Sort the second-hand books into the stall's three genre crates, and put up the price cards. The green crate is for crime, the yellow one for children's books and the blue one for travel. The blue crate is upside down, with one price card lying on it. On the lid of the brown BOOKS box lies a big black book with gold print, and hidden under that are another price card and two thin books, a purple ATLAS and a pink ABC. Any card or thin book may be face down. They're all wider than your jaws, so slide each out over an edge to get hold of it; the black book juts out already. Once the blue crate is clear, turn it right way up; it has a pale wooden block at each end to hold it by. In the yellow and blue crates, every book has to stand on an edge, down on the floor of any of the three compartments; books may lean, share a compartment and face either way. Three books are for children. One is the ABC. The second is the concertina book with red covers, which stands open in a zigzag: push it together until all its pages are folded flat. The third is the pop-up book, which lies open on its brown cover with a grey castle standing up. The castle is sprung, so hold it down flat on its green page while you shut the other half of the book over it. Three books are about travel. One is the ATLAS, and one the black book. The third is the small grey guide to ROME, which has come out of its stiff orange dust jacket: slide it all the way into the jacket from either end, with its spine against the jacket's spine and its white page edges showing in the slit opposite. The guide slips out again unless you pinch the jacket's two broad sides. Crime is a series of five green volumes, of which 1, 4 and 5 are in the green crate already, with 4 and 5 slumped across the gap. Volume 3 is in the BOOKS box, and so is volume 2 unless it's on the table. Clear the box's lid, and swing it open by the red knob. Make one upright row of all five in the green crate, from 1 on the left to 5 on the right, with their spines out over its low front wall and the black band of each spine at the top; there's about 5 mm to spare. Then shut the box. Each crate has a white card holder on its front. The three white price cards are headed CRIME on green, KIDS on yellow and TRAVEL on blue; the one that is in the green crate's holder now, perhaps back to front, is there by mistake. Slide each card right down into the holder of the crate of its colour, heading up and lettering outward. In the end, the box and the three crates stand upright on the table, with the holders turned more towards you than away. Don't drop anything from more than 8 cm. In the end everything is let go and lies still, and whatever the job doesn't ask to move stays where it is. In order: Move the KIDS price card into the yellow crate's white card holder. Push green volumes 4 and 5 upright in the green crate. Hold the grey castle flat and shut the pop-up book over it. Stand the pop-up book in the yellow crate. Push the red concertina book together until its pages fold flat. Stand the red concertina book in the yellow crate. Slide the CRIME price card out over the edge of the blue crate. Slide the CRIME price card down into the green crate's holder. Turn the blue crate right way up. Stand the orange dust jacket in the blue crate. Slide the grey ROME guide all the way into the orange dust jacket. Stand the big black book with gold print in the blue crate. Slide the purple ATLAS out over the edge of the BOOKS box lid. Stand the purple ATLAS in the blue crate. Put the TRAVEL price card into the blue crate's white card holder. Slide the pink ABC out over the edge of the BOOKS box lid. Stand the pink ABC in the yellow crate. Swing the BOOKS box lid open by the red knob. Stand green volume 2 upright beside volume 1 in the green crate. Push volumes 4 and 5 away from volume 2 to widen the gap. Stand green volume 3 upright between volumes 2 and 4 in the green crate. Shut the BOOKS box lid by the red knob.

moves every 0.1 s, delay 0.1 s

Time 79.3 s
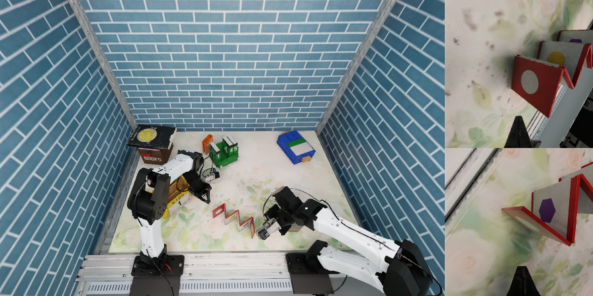C550 R546705316454589506443465574000 L486704339546579460557439445000

R494503480495489504500 L501509492494499499500
R495500487496494504500 L500509493494499499500
R496499489496496503500 L500506496496500499500
R497500490496497502500 L500502499
R498500490496497502500
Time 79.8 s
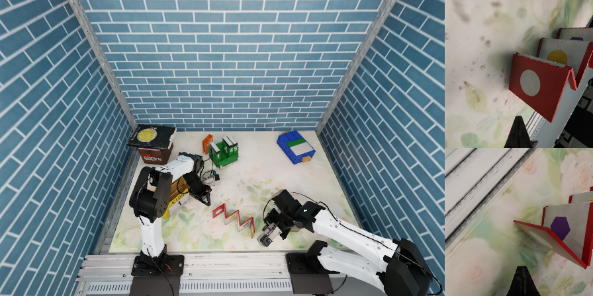C550 R544706312452588501437465569000 L487707337547576456557436449000

R499501490497497501500
R500501492497498500500
R501501495
R501500498
hold
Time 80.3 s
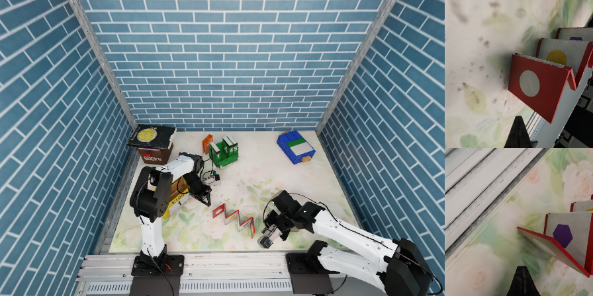C550 R544706310450587497435465568000 L487707337547576456556435449000

hold
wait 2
R498506501 L501507498
R495513501 L503514497
R493520500 L505520496
R491522502 L507524496501499501500
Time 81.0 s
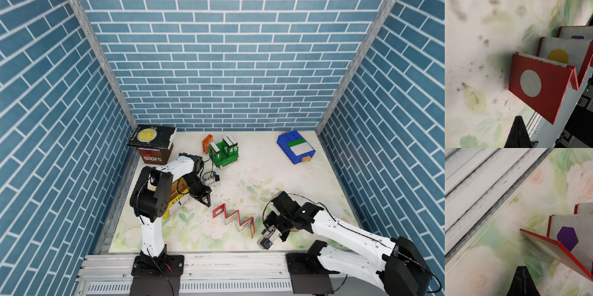C550 R544709308451587495434467568000 L487708336547576455556435449000

R484514509502502502500 L515518494
R478506516504502502500 L522511493
R474500519504503502500 L525505493
R473496521504503502500 L526502494502497499500
R471492524505503503500 L524500494502496499500
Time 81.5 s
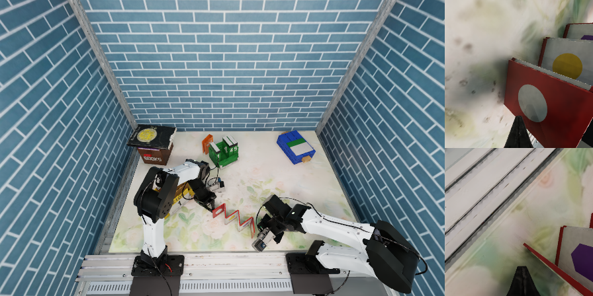C550 R539715308453588491433471568000 L492714332545576454556436448000

R472493524505503503500 L524498494502496498500
R474494522505503502500 L524496494502497498500
R474495521505503502500 L525494494503497498500
R474494522505503502500 L526492495503497497500
R474494522505503502500 L526492494503497497500
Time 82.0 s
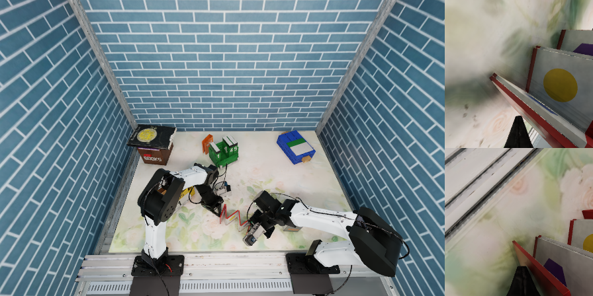C550 R530715313452587492433469567000 L500715328544577453557436449000

R475495521505503502500 L525492495503497497500
R476495520504503502500 L523493495503497497500
R479495518504503501500 L520492497503497497500
R481495517504503501500 L518492498503497496500
R483495516504503502500 L516492499503497496500
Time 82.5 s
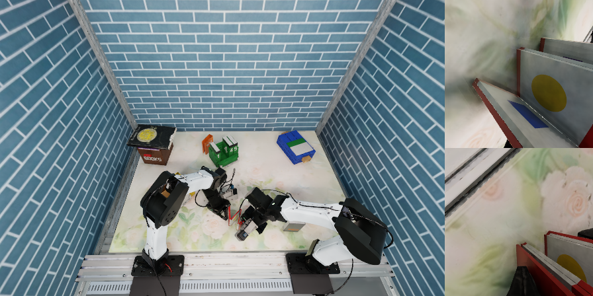C550 R523715317452587492433469568000 L507715324544577453558436450000

R485496515504503502500 L516492499503498496500
R488496513504503501500 L513492500503498496500
R490496512504503501500 L510492502503498496500
R499496508504502501500 L501492508504498497500
R507496504503503502500 L492493512504498497500
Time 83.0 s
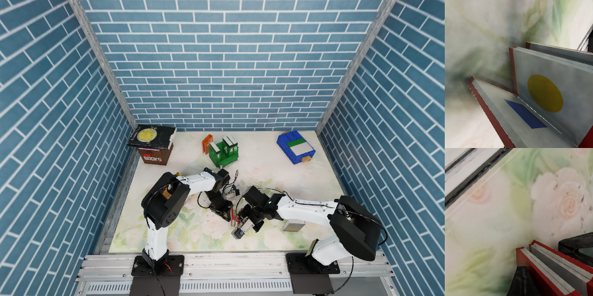C550 R521714318452587493434469568000 L509715323545576453558436450000

R513493502503503501500 L487489515504499497500
R516490500503502501500 L484486516504499497500
R515489501503502501500 L485485513504500498500
R514493501 L491484511504501497500
R518492499 L490481513505502497500
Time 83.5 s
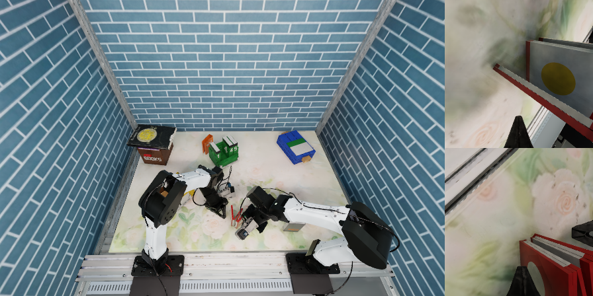C550 R524711317449586495435466568000 L504715326546576454559435453000

R520489498 L487478517505501497500
R516491498 L490481514505501498500
R510495498 L494485509505501498500
R506502498 L499489504505502499500
R505503499 L500490504505501499500
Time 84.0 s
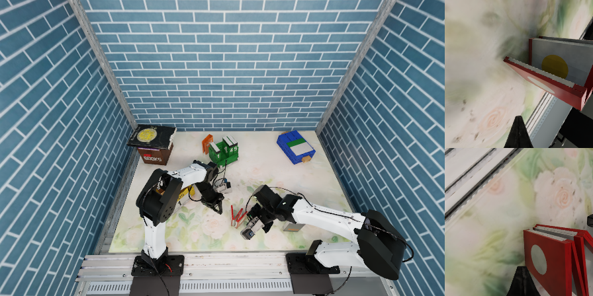C550 R528707317449586497436464568000 L500711330547575454558434453000

R504502500 L501491505505501499500
R503502501 L501491505506501499500
R502501501 L501492505505501499500
L501495504504500500500
L501499503
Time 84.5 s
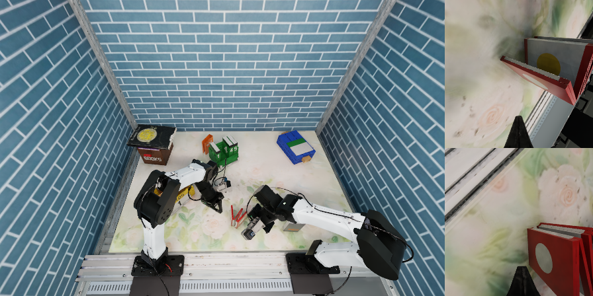C550 R530708317450587496435466568000 L500709330548576456557435450000

hold
L500502501
hold
hold
R505497508501505500500 L500496498499499505500
R510496516501510500500 L500491496499499510500
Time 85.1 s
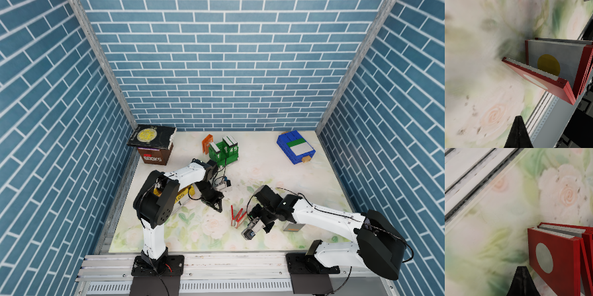C550 R530708317450587496436466569000 L500709331547577457558436449000

R521490530502520501500 L499484493499498515514
R531487540501528501500 L497480490499497518508
R542483549502536502500 L494478488499495520519
R550480553503541502500 L492478487500495520512
R555477552505543503500 L494480488501494520526
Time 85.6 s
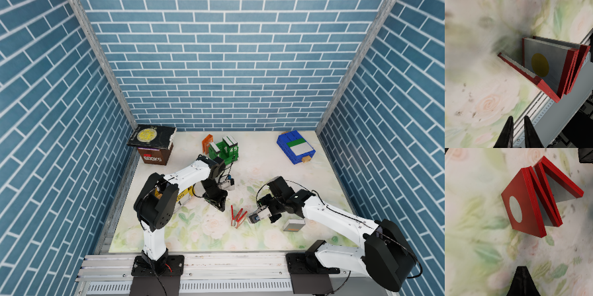C550 R540702331448584515461461584000 L502702330535585460568447448017

R557475550506544504500 L496482489501494519518
R559472546508543505500 L499485491503493518527
R561471544509542506500 L501487493504492517518
R558469539510539506500 L504490494506492516527
R554468535511535506500 L506492496507492515518
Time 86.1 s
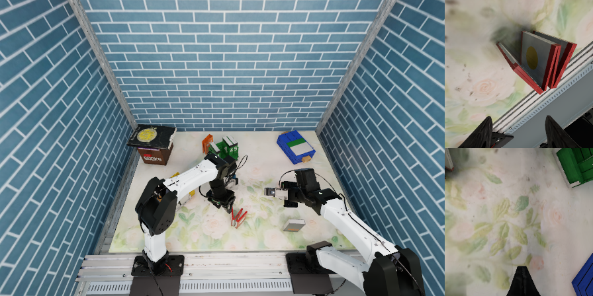C550 R563693349460578548514453587000 L504695327520592466578464449059

R541472527510527504500 L509495498509491514527
R531474523510521503500 L511498499510490514518
R518479517508513502500 L518500499514486515510
R510483514507508501500 L525501499519484516500
R507486512506505500500 L525509501518484514500
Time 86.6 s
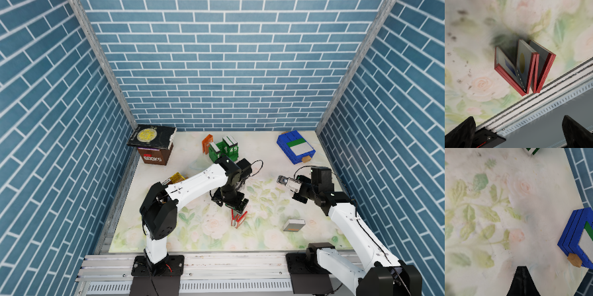C550 R576687355471573563539449577000 L512690325511598482586482452090

R505487512505504499500 L520516503516484512500
R504487511505504499500 L508518508510487509500
R504487511505504499500 L502514512507490506500
R503488510505503499500 L500510511504493504500
R502490508504502499500 L500509508503496503500
